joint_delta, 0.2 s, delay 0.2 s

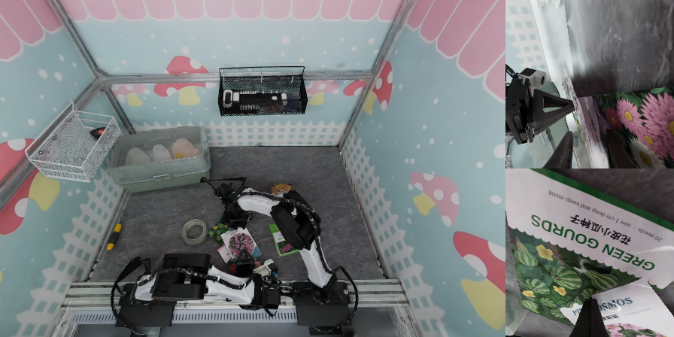R joints 49 120 84 -48 -13 63, 243 26 20, -10 22 -97, -25 -95 -18, 0. L joints -94 126 73 -53 -62 -15, 128 -30 32, 88 9 -46, -46 2 -89, 31. Camera -119 -58 889, 62 -1 -78, -1 -100 0

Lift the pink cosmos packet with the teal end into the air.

R498501559429505495500 L525436503495482540469
